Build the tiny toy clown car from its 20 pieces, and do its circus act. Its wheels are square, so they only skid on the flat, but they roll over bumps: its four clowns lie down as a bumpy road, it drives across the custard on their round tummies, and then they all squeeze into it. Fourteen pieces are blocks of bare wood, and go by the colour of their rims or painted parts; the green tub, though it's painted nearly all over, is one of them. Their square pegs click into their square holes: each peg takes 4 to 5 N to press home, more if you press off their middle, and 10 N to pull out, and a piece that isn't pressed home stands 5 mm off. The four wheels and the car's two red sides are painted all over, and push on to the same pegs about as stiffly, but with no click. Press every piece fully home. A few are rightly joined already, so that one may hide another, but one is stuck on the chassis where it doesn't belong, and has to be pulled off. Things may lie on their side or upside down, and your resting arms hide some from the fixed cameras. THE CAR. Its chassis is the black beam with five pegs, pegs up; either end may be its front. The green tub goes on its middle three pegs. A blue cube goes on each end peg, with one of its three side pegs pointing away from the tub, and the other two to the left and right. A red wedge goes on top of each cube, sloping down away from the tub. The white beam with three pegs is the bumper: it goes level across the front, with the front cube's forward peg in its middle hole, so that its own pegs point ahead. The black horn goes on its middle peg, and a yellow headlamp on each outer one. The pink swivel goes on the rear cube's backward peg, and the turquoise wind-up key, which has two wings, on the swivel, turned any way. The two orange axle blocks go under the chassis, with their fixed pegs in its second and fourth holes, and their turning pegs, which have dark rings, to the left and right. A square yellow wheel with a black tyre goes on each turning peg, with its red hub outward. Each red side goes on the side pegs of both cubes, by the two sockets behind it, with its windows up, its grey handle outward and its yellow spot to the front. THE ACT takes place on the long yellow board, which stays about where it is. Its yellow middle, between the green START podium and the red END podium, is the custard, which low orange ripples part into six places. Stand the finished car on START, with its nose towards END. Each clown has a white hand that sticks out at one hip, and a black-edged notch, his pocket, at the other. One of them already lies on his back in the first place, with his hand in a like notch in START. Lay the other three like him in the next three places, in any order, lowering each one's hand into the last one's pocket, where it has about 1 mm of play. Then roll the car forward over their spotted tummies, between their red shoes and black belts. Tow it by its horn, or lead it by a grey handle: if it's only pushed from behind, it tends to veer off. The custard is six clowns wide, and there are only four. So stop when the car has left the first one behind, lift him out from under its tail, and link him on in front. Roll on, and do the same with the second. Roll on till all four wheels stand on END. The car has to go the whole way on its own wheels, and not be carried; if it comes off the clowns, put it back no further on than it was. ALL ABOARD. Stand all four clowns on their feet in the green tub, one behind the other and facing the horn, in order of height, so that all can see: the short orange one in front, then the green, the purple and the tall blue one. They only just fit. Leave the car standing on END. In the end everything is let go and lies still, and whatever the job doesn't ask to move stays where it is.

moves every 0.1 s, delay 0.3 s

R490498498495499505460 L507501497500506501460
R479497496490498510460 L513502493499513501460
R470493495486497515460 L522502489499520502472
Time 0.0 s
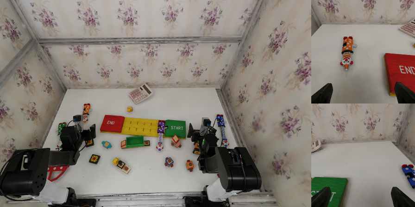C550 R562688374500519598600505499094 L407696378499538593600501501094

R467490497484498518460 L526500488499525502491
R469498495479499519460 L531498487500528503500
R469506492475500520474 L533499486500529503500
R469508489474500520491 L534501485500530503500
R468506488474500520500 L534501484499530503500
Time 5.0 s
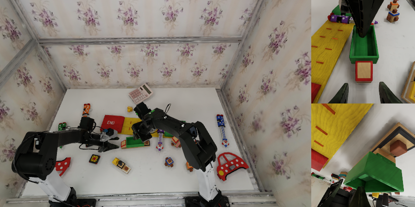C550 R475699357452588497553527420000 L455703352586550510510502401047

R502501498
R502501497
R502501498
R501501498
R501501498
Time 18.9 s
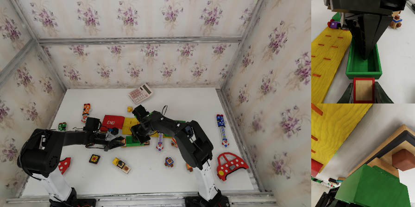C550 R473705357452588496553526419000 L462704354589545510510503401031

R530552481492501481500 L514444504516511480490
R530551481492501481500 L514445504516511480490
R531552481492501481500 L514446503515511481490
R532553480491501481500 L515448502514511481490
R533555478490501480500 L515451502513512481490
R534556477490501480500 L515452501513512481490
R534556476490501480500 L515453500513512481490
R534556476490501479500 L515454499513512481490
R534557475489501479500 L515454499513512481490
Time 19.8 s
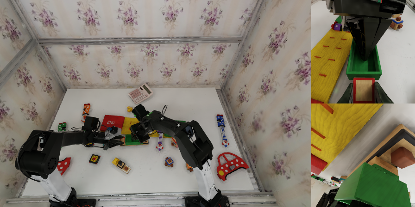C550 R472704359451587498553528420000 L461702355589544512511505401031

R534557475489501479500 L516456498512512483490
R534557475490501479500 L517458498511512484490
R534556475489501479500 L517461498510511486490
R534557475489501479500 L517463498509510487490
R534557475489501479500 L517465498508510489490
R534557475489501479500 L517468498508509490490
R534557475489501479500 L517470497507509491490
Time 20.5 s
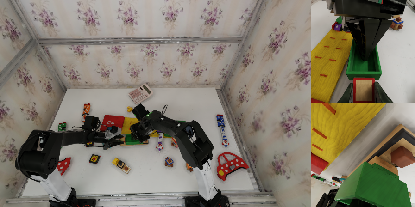C550 R472704359450587499553529420000 L461702356589545512511505401031

R534558474489501479500 L516473497507508492490
R534558474489501479500 L516473497507508492490
R534558474489501479500 L516474497506509491490
R534559474489501479500 L515475497506509490490
R533559474489501479500 L515475497506509490490
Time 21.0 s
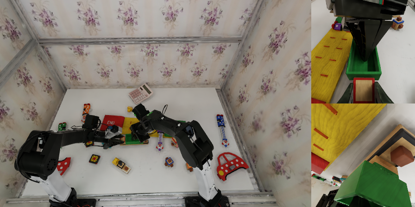C550 R472703359450587499552529420000 L462701356587547512511504401031

R533559474489501479500 L515476497506508490490
R533559474489501479500 L515476497506508490490
R533559474489500479500 L515476497506508489490
R533559474489500479500 L515476497506508489490
R533559474489501479500 L516477496506508491490
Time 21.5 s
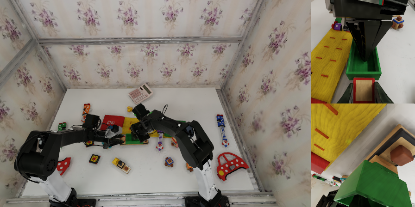C550 R472703359450587499552529420000 L462700356587548512511505401031

R533559474489501479500 L517479496505508493490
R533559474489501479500 L516480497505508494490
R533559474489500479500 L516481497504508495490
R531554475489500481500 L513490495502506498490
R530554473490499481500 L503521487491502505490
R528551474490499483500 L495545483483498510490
R527550475490499483500 L492551483481497511490
R528550475490499483500 L492551484481496511490
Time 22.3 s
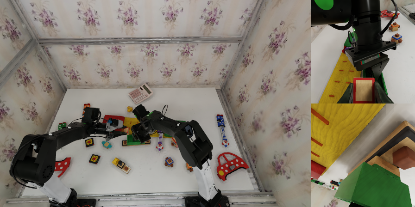C550 R474706359453588498552526419000 L468683360593535512503524403031

R527550475490499483500 L492551484481496511490
R527550475490499483500 L492551484481496511490
R528550475490499483500 L492551484481496511490
R527550475490499483500 L492551484481496511490
R527550475490499483500 L491549484482496511490
R527550475490499483500 L491543486484496510490
R527550475490499483500 L493528491490497508490
R527550475490499483500 L495517495494498506490
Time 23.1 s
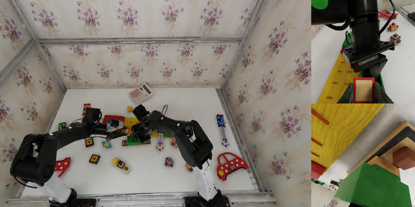C550 R474706359453588498552526419000 L468689358592539510503517402031

R527550475490499483500 L495515496495498505490
R528550475490499483500 L496515496495498505490
R527550475490499483500 L496515496495498505490
R527550475490499483500 L496514496495498505490
R527550475490499483500 L496514496495498504490
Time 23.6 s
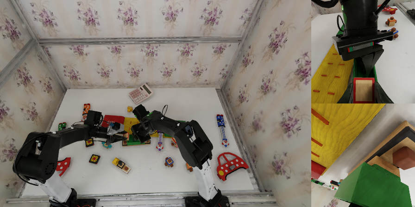C550 R474706359453588498552526419000 L467692357591542509504513401031

R527550475490499483500 L496514496495498504490
R527550475490499483500 L496514496495498504490
R528550475490499483500 L496514496495498504490
R528550475490499483500 L496514496495498504490
R527550475490499483500 L496513496495499504490
R527550475490499483500 L497510497496499503490
R527550475490499483500 L498506498497499502490
R528550475490499483500 L498506498498499502490
R527550475490499483500 L498506498498499502490
R527550475490499483500 L486503498498499502490
R527550475490499483500 L474501498498499502490
R522542477492499486500 L462498496497499502490
R517534480493499488500 L454495496497499503490
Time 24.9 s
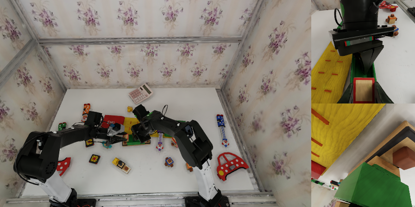C550 R474706359453588498552526419000 L467694356590544508504511401031

R517533481494499489500 L466491496
R514526485495499491500 L469487493
R511519489496500493500 L467487490500503498490
R509517491497500494500 L470488490499503498490
R505509495498500497500 L470487491499502497490
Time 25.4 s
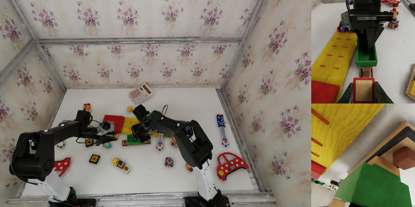C550 R474706359453588498552526419000 L452694357588547511508509401031

R500500499500500500500 L474485490499503496490
R504489498 L483487491499503496490
R507477498 L492489493499502496490
R512468497502495498500 L500491493499503496490
R514459497505490500500 L502491496499502496490
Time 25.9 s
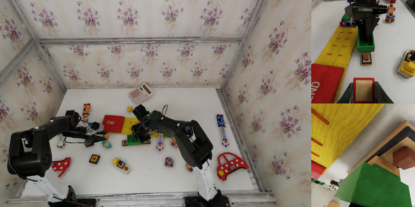C550 R474705359453588498552526419000 L438692356587548511507510401031

R516461495509483501540 L502491498499501496490
R519466494512478501540 L502491500499500497490
R520473494513475501540 L502491500499500497490
R519479493513473500539 L502491500499500497490
R519483493514472500531 L502491500499500497490
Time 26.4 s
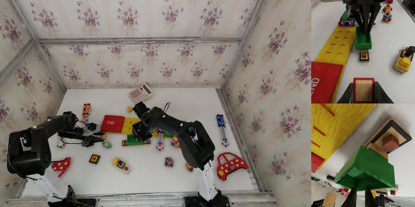C550 R477699356456590495560525424026 L438692354587548509505509401031

R519483493514472501512 L502491501499500497490
R520483493514472501500 L502491500499500497490
R521485492514472501500 L502492500499500497490
R522488491514472500500 L502493500499500497490
R522490490514472500500 L502493500500500497490
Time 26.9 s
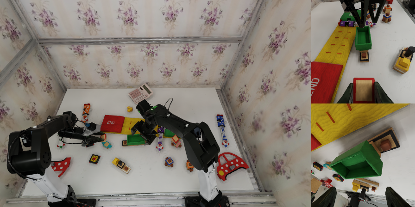C550 R481695354458591492580532449077 L438691354587548509505509401031

R521490491514472500500 L502493500500500497490
R521489492514472500500 L502493500500500497490
R521490493514472500500 L502493500500500497490
R522491493514472500500 L502493500500500497490
R523492493514471500500 L502493500500500497490
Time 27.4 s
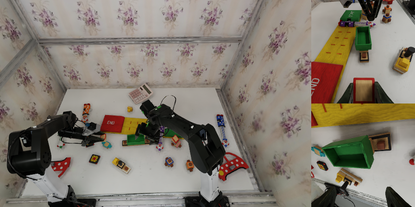C550 R486692350460591490591537482077 L438691354587548509505509401031

R523492493514471500500 L501494501
R522493493514471500500 L501495501
R522494492514471500500 L500497500
R522495492513471501500
R522495492513471501500
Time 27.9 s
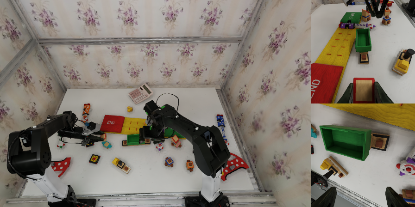C550 R491691347463592489591538517077 L438690354588546509505509401031

R522496492513471501500
R521496492513471501500
R521497492512471501500
R521498492512471502500
R521499492511471502500
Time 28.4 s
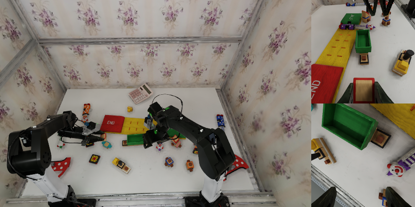C550 R497692343466593487579536550077 L438689354589546509505508401031

R521500491511471502500
R520500492511470502500
R521501491511470502500
R520501491511470502500
R520502491511470502500
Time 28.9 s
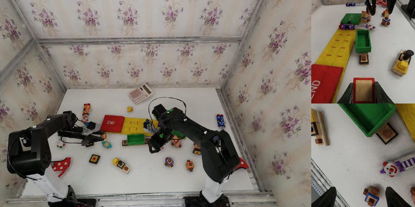C550 R503693340468594486557531576077 L438689354589545509505508400031

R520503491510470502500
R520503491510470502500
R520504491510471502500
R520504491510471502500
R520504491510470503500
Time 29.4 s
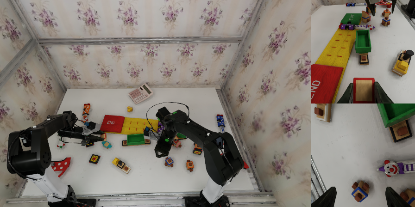C550 R508696336471594484527524593077 L438689354589545509505508400031

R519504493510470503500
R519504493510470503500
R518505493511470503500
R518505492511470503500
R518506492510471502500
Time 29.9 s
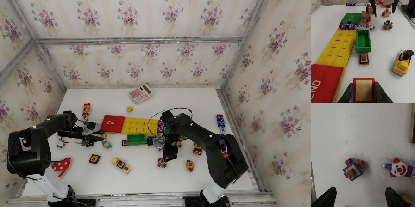C550 R515699333475595482494517598077 L438689354589545509505508400031

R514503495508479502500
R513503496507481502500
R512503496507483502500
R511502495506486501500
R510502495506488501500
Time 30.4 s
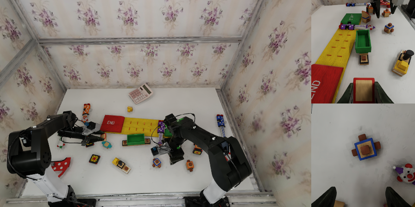C550 R520702330478596483462508592077 L438689354589545509505508400031

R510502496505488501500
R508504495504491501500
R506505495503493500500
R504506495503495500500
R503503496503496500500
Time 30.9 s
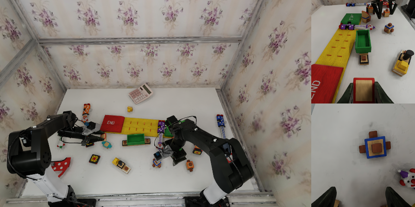C550 R522704329479596484450503586077 L438689354589545509505508400031

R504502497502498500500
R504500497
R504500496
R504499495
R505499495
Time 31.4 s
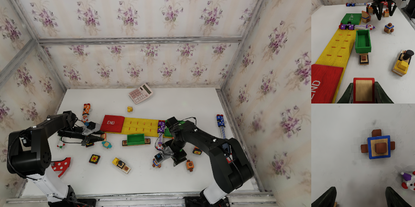C550 R522706329479597485447502585077 L438689354589545509505508400031

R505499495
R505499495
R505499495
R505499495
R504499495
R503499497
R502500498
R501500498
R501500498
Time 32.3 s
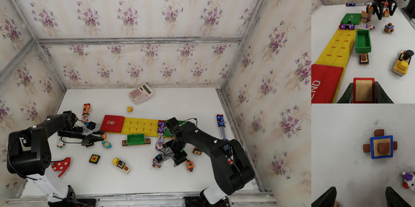C550 R523705328479597486446501584077 L438689354589545509505508400031

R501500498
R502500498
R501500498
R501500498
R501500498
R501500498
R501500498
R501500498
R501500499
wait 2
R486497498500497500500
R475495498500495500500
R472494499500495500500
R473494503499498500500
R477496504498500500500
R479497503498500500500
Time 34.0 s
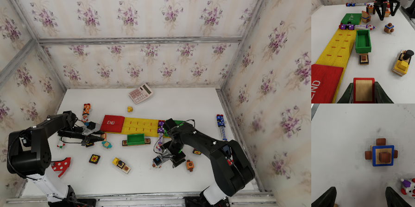C550 R519705327480597485441500581077 L438689354589545509505508400031

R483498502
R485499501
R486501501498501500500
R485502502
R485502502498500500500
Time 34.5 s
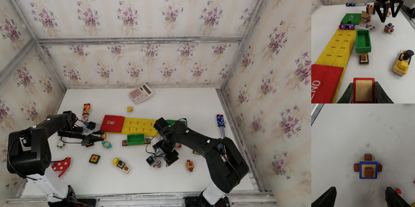C550 R512703327480597485437499578077 L438689354589545509505508400031

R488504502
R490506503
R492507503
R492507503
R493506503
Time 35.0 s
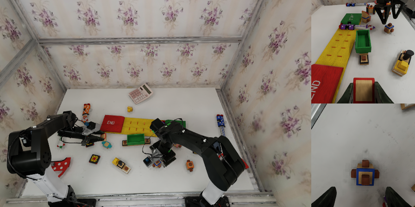C550 R509703326481597484436500577077 L438689354589545509505508400031

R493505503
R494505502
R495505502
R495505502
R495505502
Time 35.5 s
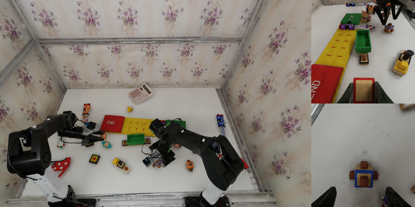C550 R508704327481597484436500577077 L438689354589545509505508400031

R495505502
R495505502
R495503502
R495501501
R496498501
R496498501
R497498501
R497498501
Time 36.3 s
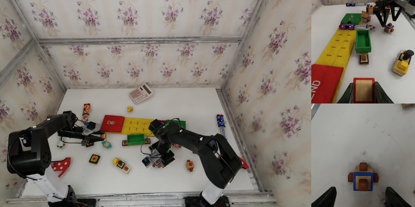C550 R508706327482597484437501578077 L438689354589545509505508400031

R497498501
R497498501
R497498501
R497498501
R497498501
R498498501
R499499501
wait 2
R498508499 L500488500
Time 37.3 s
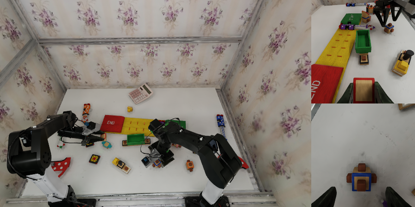C550 R507705327480597484437501578077 L438689354589545509505508400031

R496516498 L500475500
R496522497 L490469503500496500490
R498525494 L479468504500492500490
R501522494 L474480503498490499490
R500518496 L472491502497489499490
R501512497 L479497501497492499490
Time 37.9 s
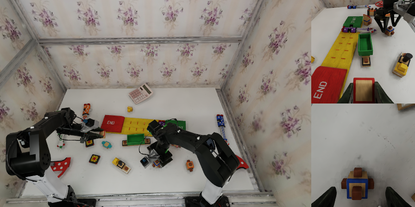C550 R505709327480597484437500578077 L437683356588546511507510401031

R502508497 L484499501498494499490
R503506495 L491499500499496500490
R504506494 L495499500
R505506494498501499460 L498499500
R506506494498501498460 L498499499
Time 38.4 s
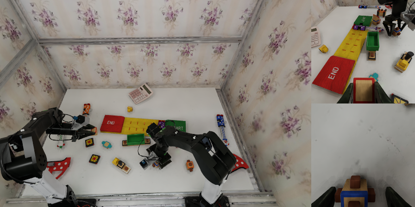C550 R504713327479597485437498578077 L427680358587545521519509402031

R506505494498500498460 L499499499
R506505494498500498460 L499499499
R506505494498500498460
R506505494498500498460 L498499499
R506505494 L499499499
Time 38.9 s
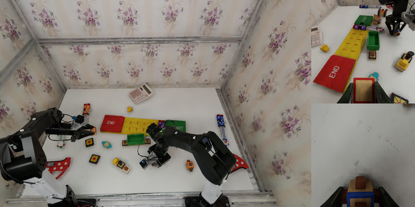C550 R504713327479597485438498578054 L427680358587545521519509402031

R506505494
R505505494
R505505494
R505501495
R505498495
R505486495
R504474496
R502460498
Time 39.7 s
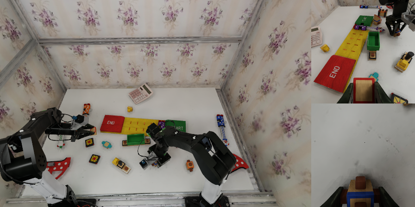C550 R504713327479597485438498578054 L427679358586545522520509402031

R496448504501501501490
R495451505502502502490
R489459510502505501490
R483466514500508499490
R476470520501510499490
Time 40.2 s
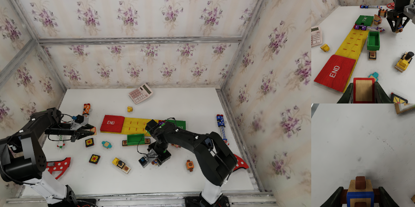C550 R503703328480597483438501578054 L427679357586545522520509402031

R471477523500511498490
R471483523500513497490
R472486523500513497490
R470487524501514497490
R469488525501515497490
